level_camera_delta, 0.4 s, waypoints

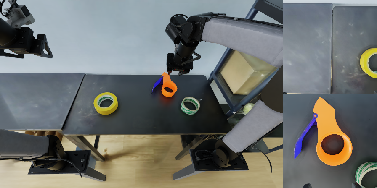R 162 384 438, 1 96 30, 100 2 -10, 45. L -355 250 365, -2 90 44, 100 1 3, 92. Camera 551, 1 78 62, 100 -2 0

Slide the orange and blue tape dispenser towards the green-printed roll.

R540622518510492519499
